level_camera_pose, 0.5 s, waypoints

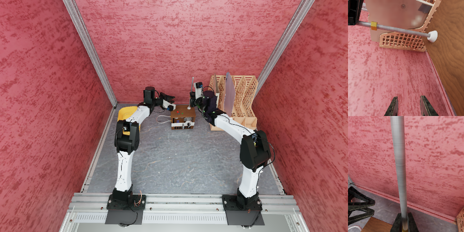R 118 596 669, -41 16 90, 91 0 41, 7. L 1 676 699, 86 24 45, -11 95 -30, 30. Camera 891, 1 77 63, 100 -1 0
R529649417459516590591500541007 L500669425586524545489595470030

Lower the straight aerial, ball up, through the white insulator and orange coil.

R529660418459512590591500541000 L500669425586524546489595470030
